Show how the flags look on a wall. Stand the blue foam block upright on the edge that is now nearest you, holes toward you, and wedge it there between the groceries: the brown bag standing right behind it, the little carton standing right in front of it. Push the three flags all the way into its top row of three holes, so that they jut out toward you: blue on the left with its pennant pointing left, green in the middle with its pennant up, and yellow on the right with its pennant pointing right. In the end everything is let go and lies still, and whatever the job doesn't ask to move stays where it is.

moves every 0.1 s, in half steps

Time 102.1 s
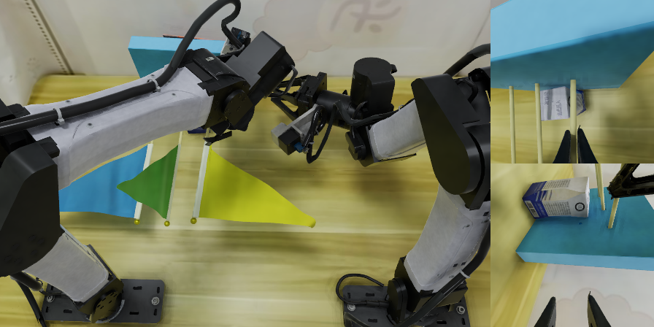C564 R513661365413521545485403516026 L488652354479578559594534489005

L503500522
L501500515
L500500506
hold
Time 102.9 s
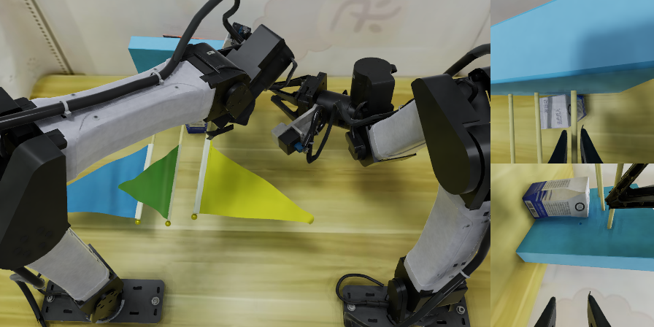C564 R513661365413521545485403516026 L489652356479578559593534489018

L500500500500500500515
hold
hold
hold
L505484488
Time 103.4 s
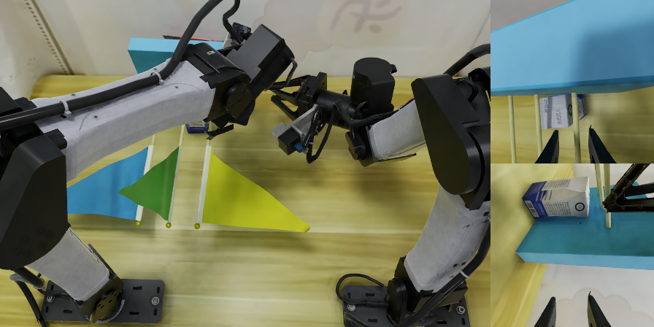C564 R513661365413521545485403516026 L489652356479578559593534489025

L509470476
L512440460
L517412450
L514396460508498493500
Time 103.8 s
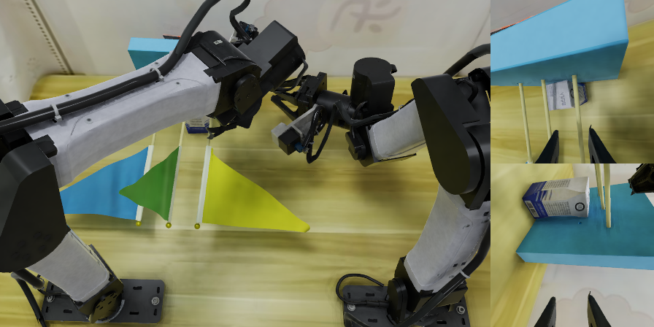C564 R513661365413521545485403516026 L490645350477580555592537485025

L506388475513494489500
L499410484512494492500
L498432488511496494500
L496458489510496497500
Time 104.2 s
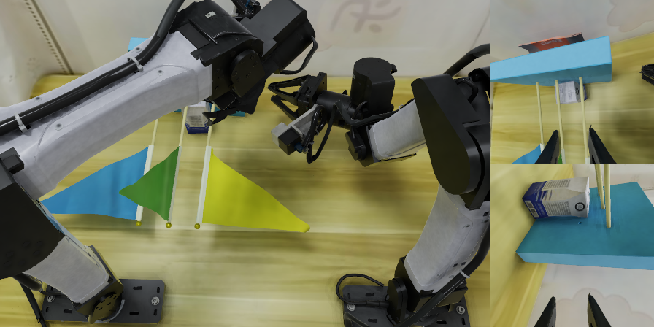C564 R513661365413521545485403516026 L491633349479579557593534487025

L497472490508496498500
L495480491506498498500
L495482491506498498500
L494482489506498498500
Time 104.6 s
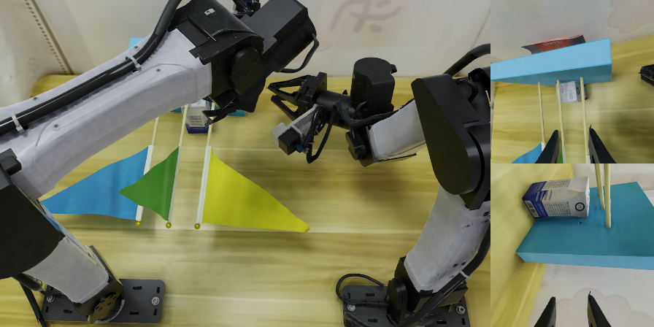C564 R513661365413521545485403516026 L491632348479579558593534488025

L495482491506498500500
L496484493
L494488496
L496492499
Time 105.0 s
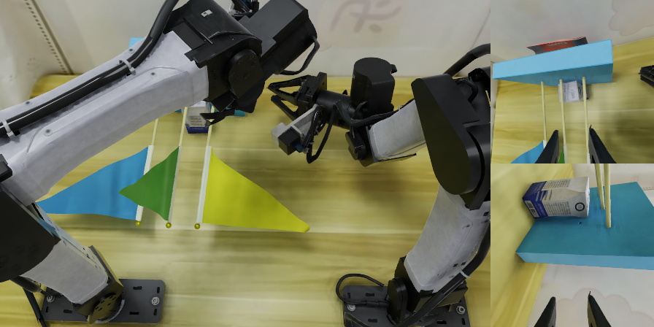C564 R513661365413521545485403516026 L491630348479578559593534489025

L497498499
hold
hold
hold
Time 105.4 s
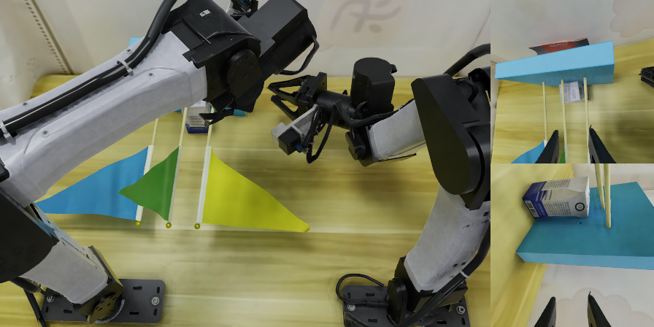C564 R513661365413521545485403516026 L491630348478577560593534490025

hold
hold
hold
hold
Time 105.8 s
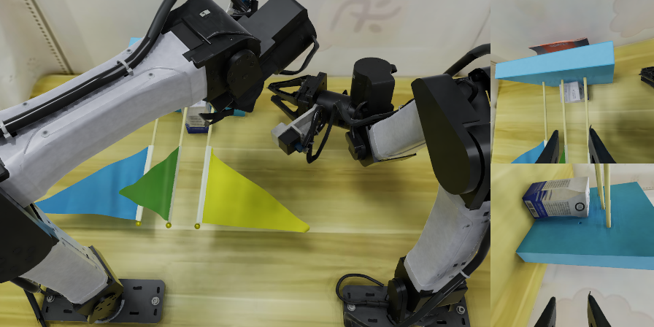C564 R513661365413521545485403516026 L491630348478577560593534490025

hold
hold
hold
hold
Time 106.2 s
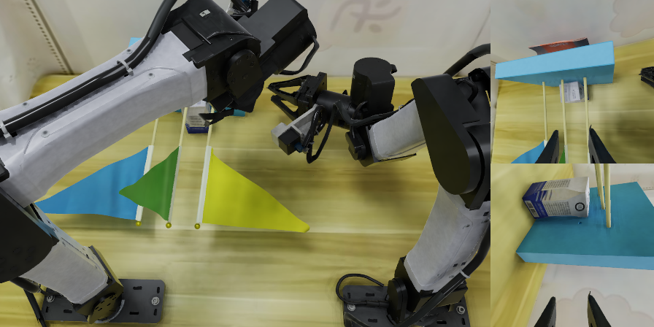C564 R513661365413521545485403516026 L491630348478577560593534490025

hold
hold
hold
hold
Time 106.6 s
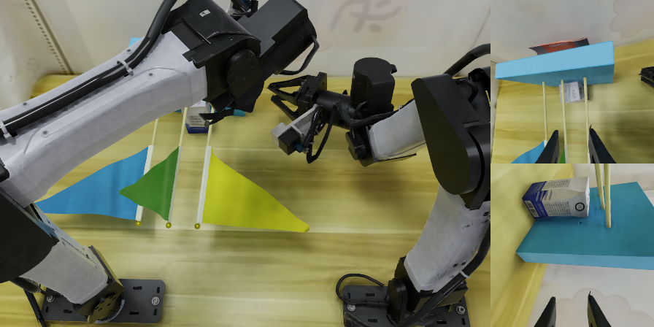C564 R513661365413521545485403516026 L491630348478577560593534490025

done
